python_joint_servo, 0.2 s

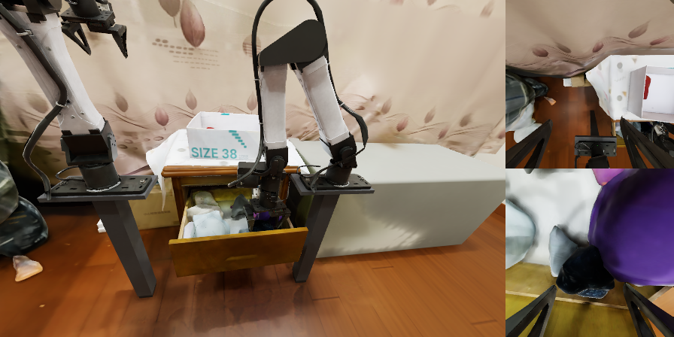R joints 86 124 25 10 -6 75, -7 -111 104, -12 3 -99, 19 -98 -6, 91. L joints 14 77 98 -85 6 12, 270 360 564, 46 1 -89, 2 -100 0, 92. Camera -410 9 548, 86 -14 -49, -13 -99 7
right.servo_j([1.505, 2.170, 0.442, 0.175, -0.112, 1.317])
right.gripper.move(0.091)
left.servo_j([0.238, 1.339, 1.706, -1.475, 0.106, 0.202])
left.gripper.move(0.092)

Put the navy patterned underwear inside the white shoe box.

right.servo_j([1.526, 2.289, 0.476, 0.262, -0.112, 1.333])
right.gripper.move(0.092)
